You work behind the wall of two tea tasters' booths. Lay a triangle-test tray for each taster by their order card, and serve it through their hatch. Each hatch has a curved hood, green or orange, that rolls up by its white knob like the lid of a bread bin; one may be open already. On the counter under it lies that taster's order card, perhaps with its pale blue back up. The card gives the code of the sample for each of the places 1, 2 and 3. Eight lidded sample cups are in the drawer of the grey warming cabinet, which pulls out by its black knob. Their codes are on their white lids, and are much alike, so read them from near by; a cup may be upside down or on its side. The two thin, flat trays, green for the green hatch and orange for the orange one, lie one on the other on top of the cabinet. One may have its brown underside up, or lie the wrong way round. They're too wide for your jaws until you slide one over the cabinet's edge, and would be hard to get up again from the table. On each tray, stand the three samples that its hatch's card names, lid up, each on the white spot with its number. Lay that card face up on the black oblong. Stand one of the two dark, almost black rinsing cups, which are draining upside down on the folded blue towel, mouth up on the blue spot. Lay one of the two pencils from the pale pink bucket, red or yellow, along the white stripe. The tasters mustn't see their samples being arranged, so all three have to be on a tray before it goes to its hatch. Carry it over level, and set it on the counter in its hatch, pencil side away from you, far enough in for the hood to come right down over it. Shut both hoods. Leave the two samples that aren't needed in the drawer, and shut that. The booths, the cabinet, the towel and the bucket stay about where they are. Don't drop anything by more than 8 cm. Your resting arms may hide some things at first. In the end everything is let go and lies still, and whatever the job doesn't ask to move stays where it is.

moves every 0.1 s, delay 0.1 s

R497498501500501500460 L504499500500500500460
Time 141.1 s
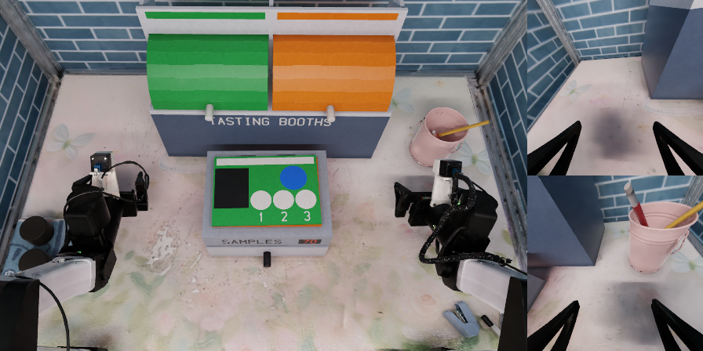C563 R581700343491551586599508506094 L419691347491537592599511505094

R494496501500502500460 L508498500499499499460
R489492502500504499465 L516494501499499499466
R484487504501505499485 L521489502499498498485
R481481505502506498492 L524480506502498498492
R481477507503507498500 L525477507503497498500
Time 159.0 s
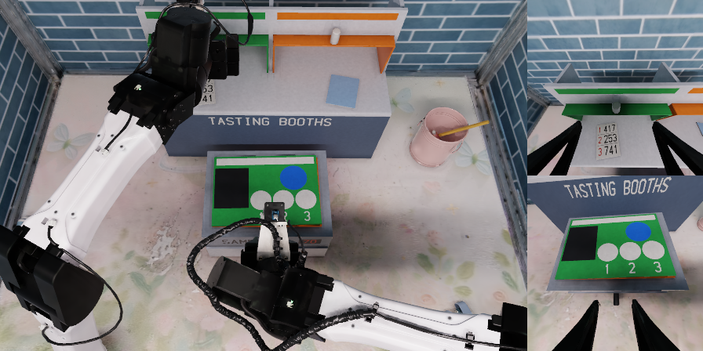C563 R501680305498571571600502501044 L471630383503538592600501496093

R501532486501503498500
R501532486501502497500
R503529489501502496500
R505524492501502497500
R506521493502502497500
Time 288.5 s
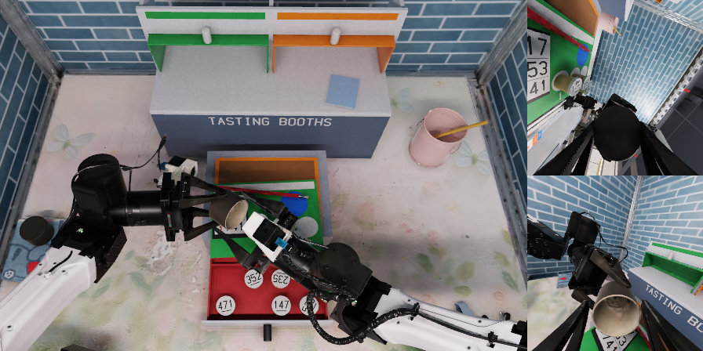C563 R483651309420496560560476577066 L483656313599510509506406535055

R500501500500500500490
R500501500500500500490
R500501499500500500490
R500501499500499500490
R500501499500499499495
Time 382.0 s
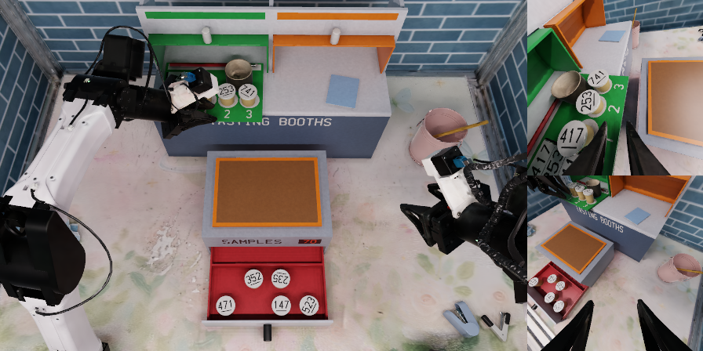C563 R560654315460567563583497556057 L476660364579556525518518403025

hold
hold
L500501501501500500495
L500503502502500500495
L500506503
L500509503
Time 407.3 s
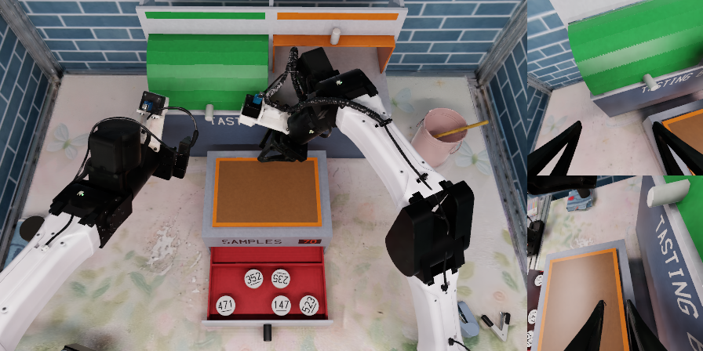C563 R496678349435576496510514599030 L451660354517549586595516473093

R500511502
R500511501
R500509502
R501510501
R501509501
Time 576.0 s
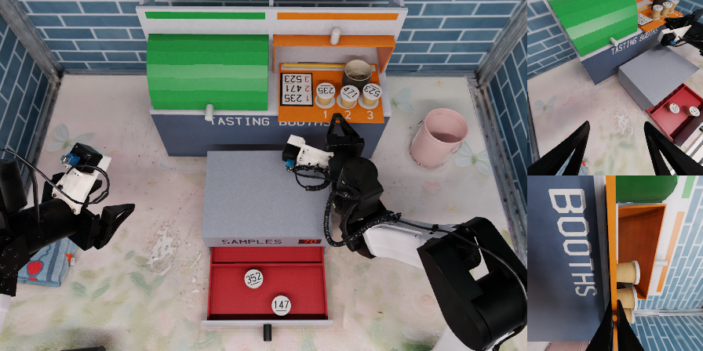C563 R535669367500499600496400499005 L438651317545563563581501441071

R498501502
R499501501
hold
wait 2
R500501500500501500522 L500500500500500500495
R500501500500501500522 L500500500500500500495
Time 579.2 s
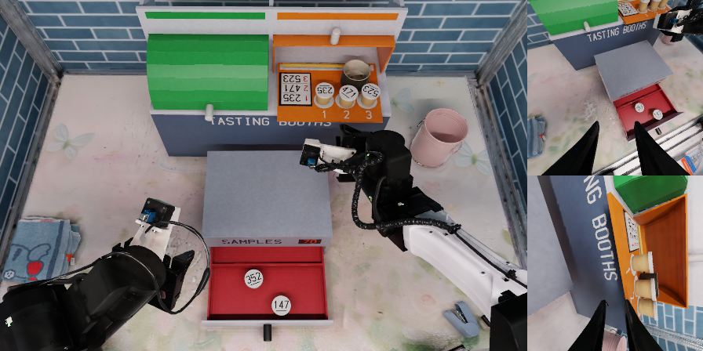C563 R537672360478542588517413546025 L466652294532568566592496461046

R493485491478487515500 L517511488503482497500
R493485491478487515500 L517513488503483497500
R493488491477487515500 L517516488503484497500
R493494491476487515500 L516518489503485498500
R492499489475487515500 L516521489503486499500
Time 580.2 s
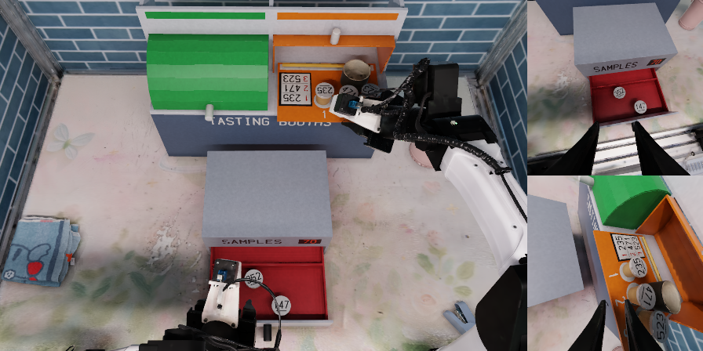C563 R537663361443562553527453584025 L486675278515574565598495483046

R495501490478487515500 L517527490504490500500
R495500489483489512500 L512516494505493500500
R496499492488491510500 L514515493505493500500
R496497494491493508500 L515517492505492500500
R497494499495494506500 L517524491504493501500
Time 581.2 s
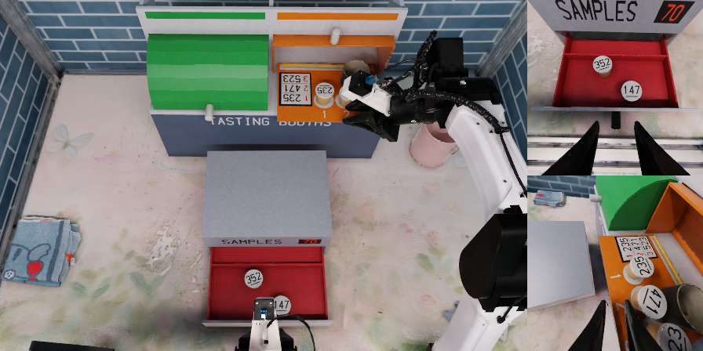C563 R538665363429563533524478594025 L499697269503576565600496499046

R498495497499497503500 L498513502504500503500
R498495498499497503500 L495513502504500504500
R498495498499497503500 L493513503504501505500
R498496498499498503500 L492513503504501506500
R498498497 L491510503504501506500
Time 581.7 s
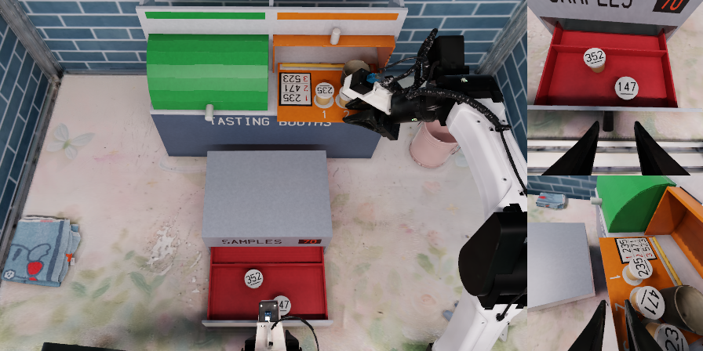C563 R537664363428562532523478595025 L501701268505576565600493500046

R499499498 L489509503505501507500
L486509504505501508500
L487507504505501508500
L487506503505501508500
L489503503505501507500
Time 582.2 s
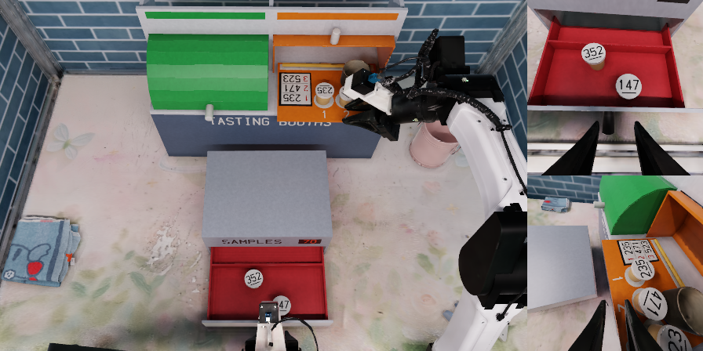C563 R537664362426561530522479595025 L501704268504576565600494500046

L489503503505501507500
L489502503505501507500
L489502503505501507500
L489501504504501506500
L491499504504501505500
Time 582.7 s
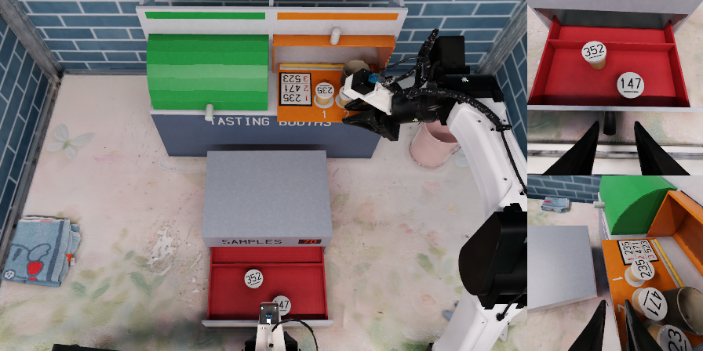C563 R537664362426561530522479595025 L500705268503575566600497500046

L493498504503500503500
L497498503
L499499501
hold
hold
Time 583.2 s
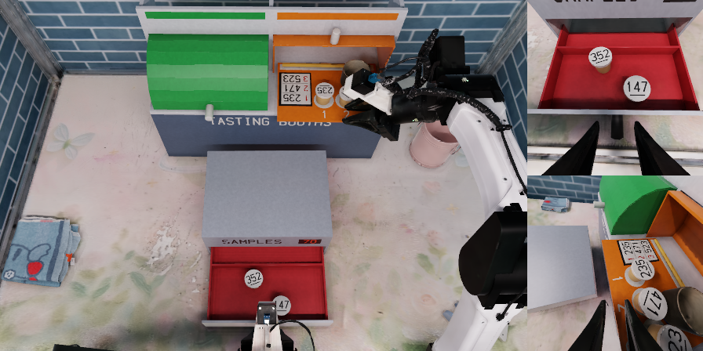C563 R537664362426561530522480595025 L498704269500573568600500499046

hold
R500502502501500500495 L501500502
R500504503502500500495 L502500505
R501510504 L502500511500501500500
R502517505 L502500517
R502519502 L504500526
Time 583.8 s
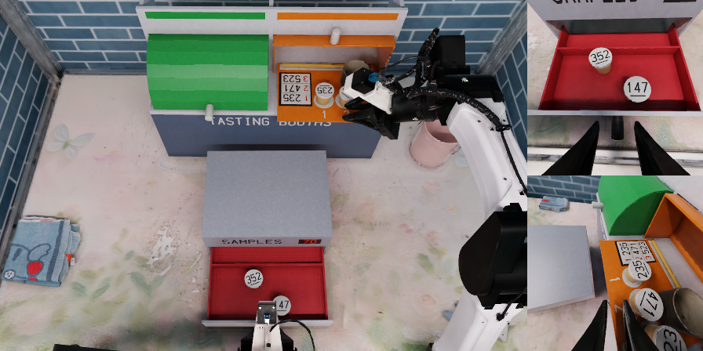C563 R537664364426560532522477595021 L498705270500573569600501499046

R501516500 L508498531500503498500
R500511498 L510496535500503497500
R499507498 L511494538500504496500
R499506497499500500500 L511491541500503495500
R500506497 L510490543500503494500
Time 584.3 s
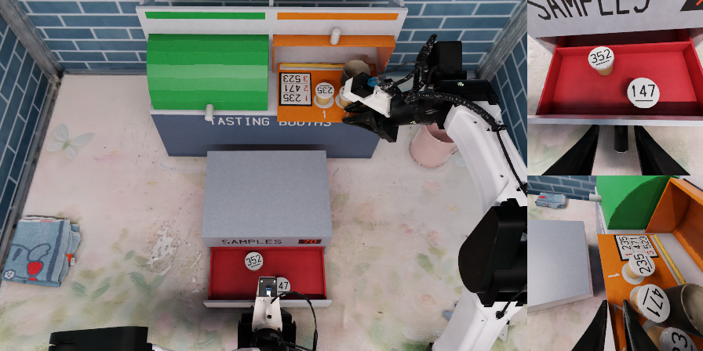C563 R538667364427560532523477595021 L497707282497573568600505499046

R500506496 L509490544500503494500
R500506496 L509490540500503494500
R499505496 L510490531500503494500
R499503497 L511491526500503494500
R500501498 L511491522500502494500
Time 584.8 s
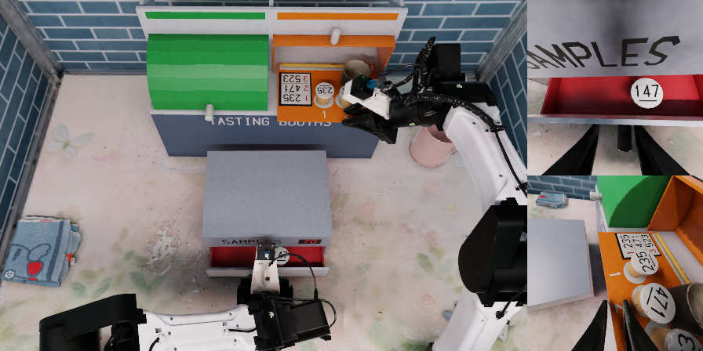C563 R538669364426560531523478595021 L496706297496573568600506499046

R500501498 L511491522500502493500
R500501497 L511491520500501493500
R500501497 L511491516500502493500
R500501497 L511491514500501493500
R500501497 L511492514500501493500
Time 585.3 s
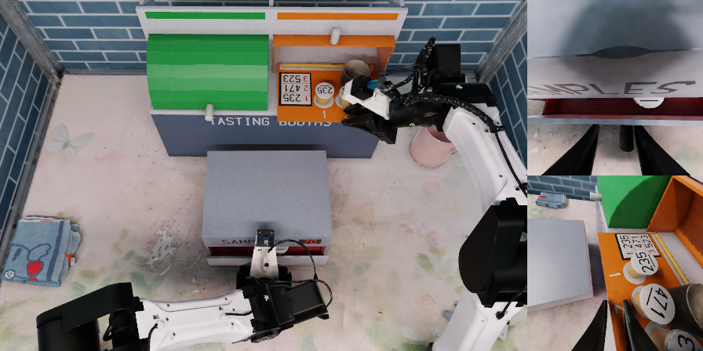C563 R538669364426559532522477595021 L496706302496573568600507499046

R501501498 L511492515501500493500
R501501498 L511492516501500493500
L511492516501500493500
L512492513501500493500
L512492511501500493500
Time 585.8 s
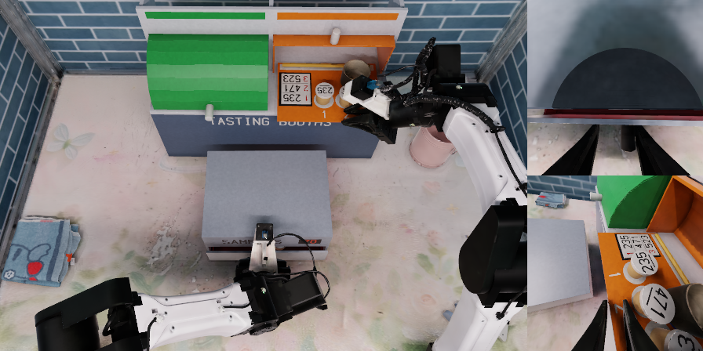C563 R538669364426559532522477595021 L495706305496573568600507499046

L513492509501501493500
L513492509501501493500
L513492509501500493500
L513492509501500493500
L512492508501500493500
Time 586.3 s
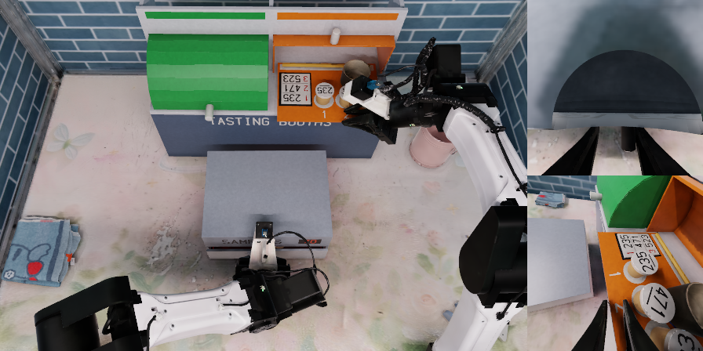C563 R538669364426560532523477595021 L496706306496573568600506499046

L510494505501500495500
L507496502500501497500
L505496502
L503496502
L501497502
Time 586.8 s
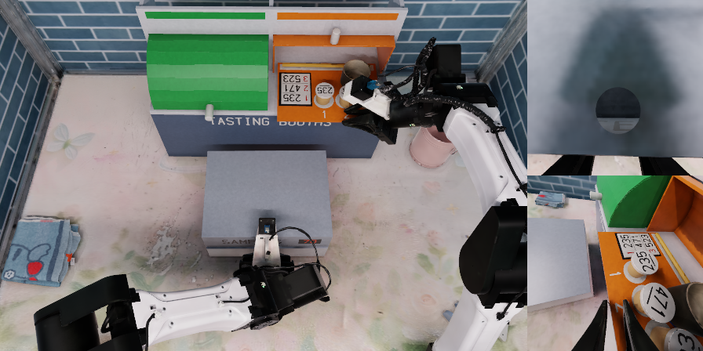C563 R538669364427560532523477595021 L498705307500574568600502498046

L501497502
L501497502
L501497502
L501497502
L501497502
L501497502
L501497502
L501497502
L501497502
R500498502 L499496499
R500497505 L498494496501499500500
R501497511 L497489489
R500497517 L496485482
R499498525 L496482475
R499498527503499501500 L494483469499499503500
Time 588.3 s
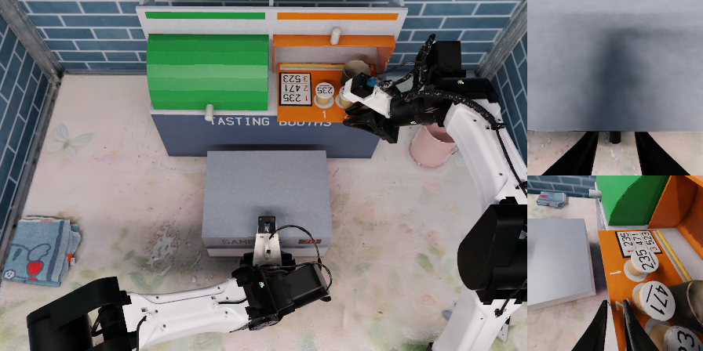C563 R538669365428562530523481595021 L500701306502572569600498499046

R499498528503499501500 L491493472497499505500
R500498529504499501500 L486502478497499507500
R500498530505499502500 L484508484497499508500
R501498530506499502500 L485509486497500508500
R501499530506499502500 L487509486497500507500
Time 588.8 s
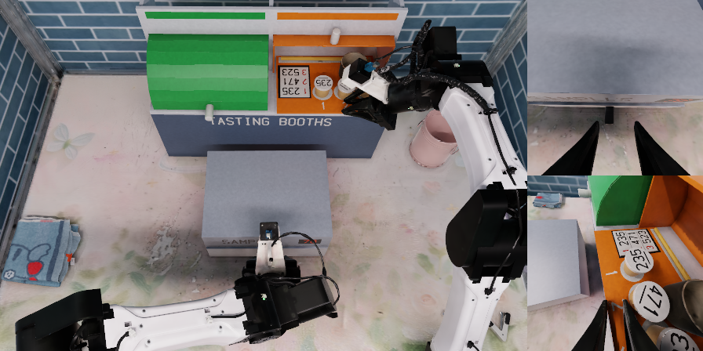C563 R538669371428563528523483596021 L501695302504571570600495499046

R502499531506499501500 L488508486497501507500
R502499525506499501500 L489508487497501507500
R501499518506499501500 L489508487497501506500
R501496512505499502500 L490508489497500506500
R501492512505499502500 L490507492498500505500
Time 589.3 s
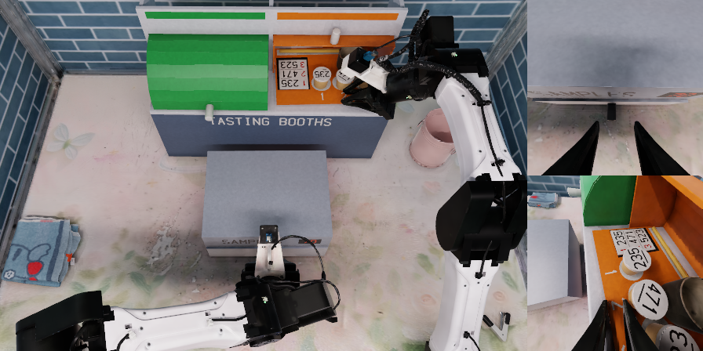C563 R538669377428563528523483596021 L500696300503572569600497499046

R501485507506499502500 L492506495498500504500
R500481503506499502500 L494505497
R499481500506499502500 L497503499
R499477498507499502500 L499502499
R499474497508499502500
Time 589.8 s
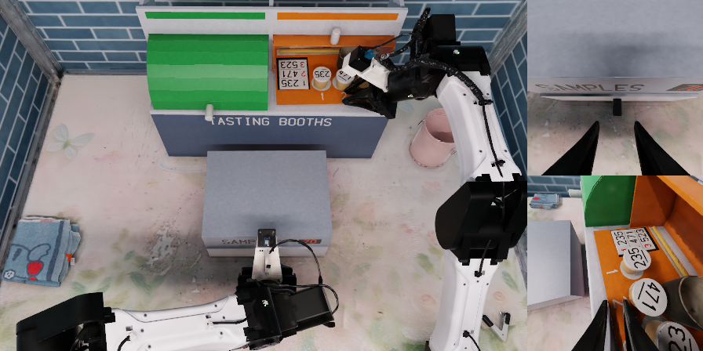C563 R539668376428564527523485596021 L498697299500573568600501499046

R498471497509499502500
R498470498509498502500
R498472499509498502500
R497474499508498502500
R497472499509499502500
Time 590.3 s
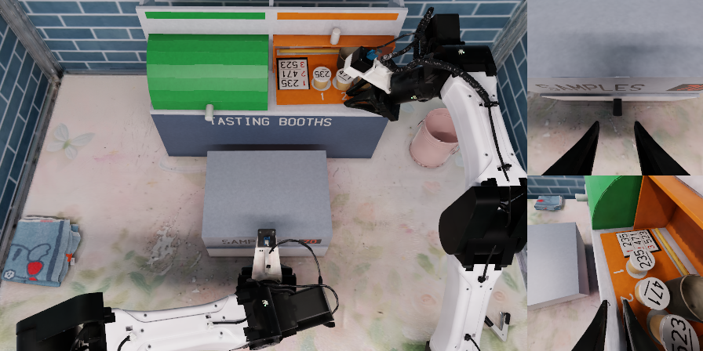C563 R539665373428565526523487596021 L498697299500573568600501499046

R497472501510499503500
R497474502510498503500
R497478505510498503500
R497482506509498503500
R497482507509498503500
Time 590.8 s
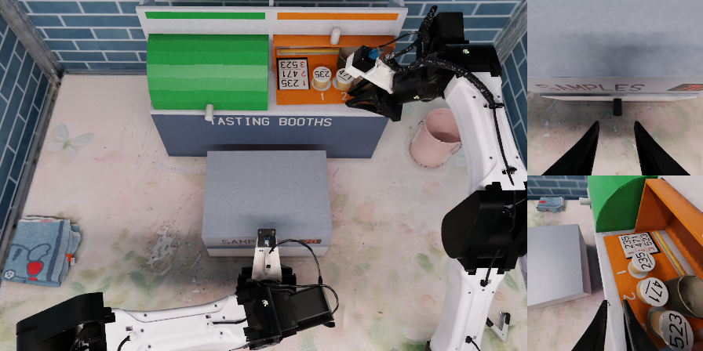C563 R539663371429565527524486596021 L498697299500573568600501499046

R496482507509498503500
R496482506509498503500
R497483505508498503500
R497485504506499502500
R498489502504499501500
R499494501
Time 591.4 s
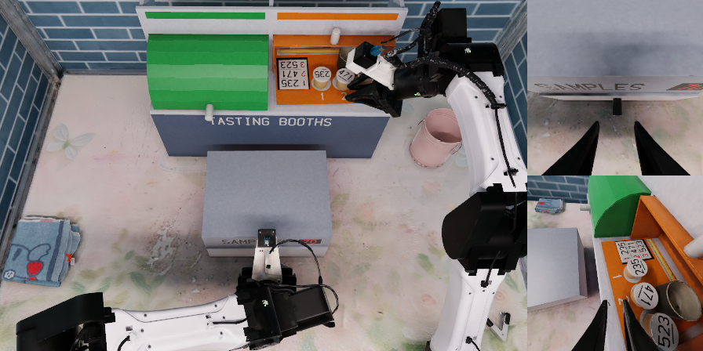C563 R539659373427561530523480595021 L498697299500573568600501499046

hold
R500502499
R500503499
R500503499
R501503499
R501503499
R501503499
R500503499
R500502500
R500502500
R501502500
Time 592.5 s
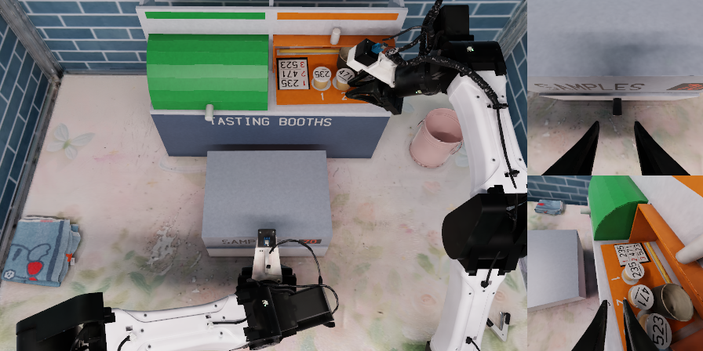C563 R538658373427561531522479595021 L498697299500573568600501499046

R501502501
R501502501
R500502501
R500502501
R500499506501504501519
R500495511502508502519
R499490517503516503510
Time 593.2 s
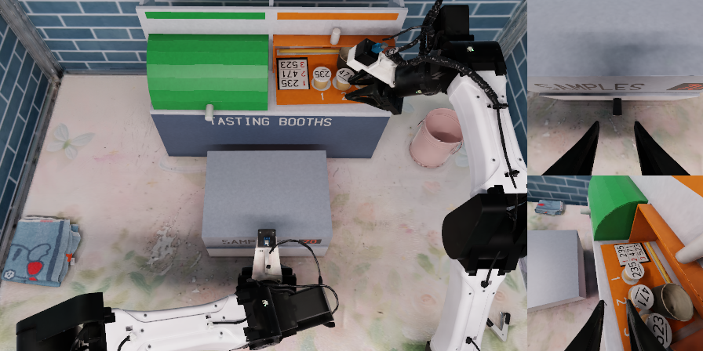C563 R538658373427561531523479595029 L498697299500573568600501499046

R499482521504522504500
R498475521505526505500
R496471521505528506500
R497475520504530507500
R499478519503531507500
